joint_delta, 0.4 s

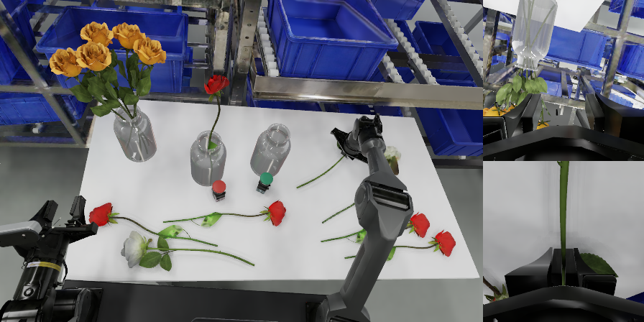R joints -10 137 -109 -12 54 39, 512 -426 37, 22 -21 -95, 69 72 0, 3. L joints 4 11 -9 7 17 -19, 189 325 210, 96 13 -24, -18 96 -22, 48. Camera -2 15 845, 48 -9 -88, 5 -99 13

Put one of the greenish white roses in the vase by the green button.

R509353584517608504497 L500500500500500500501
